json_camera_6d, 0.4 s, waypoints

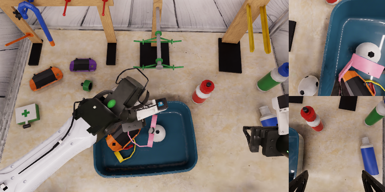R 331 92 536, -5 -21 98, 100 -4 4, 93. L -9 56 643, 41 7 91, 22 96 -17, 4. Camera 754, 0 -34 -94
{"right": {"position": [0.331, 0.092, 0.536], "rotation": [-0.032, -0.976, -0.213, 0.998, -0.042, 0.040], "gripper": 0.093}, "left": {"position": [-0.009, 0.056, 0.643], "rotation": [0.886, -0.273, -0.375, 0.224, 0.960, -0.170], "gripper": 0.004}}

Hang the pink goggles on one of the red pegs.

{"right": {"position": [0.330, 0.093, 0.536], "rotation": [-0.033, -0.977, -0.209, 0.998, -0.043, 0.040], "gripper": 0.093}, "left": {"position": [-0.029, 0.008, 0.628], "rotation": [0.727, -0.469, -0.502, 0.488, 0.867, -0.104], "gripper": 0.000}}
